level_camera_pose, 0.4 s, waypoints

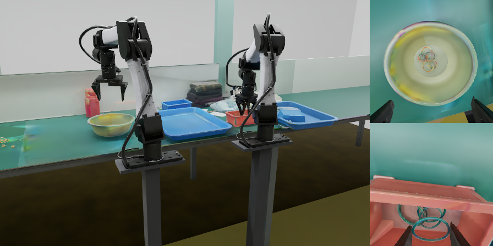R 287 407 1448, -3 100 7, 86 -1 51, 42. L -310 300 1302, 0 99 11, 100 0 0, 91. Camera 455, 0 30 95, 100 0 0
R572602612497600507586499551042 L423575575500599511600500500091

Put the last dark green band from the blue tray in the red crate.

R572605611497600503586501551055 L423575575500599511600500500092
